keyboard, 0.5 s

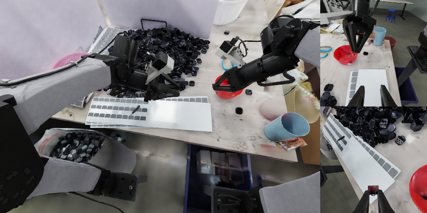R 162 411 271, -62 77 14, 70 46 55, 15. L 18 372 237, 94 32 -15, -13 -7 -99, 26. Camera 553, -7 90 44, 100 8 0

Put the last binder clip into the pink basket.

R> a47 r17 s28 i25 q19 j15 x2
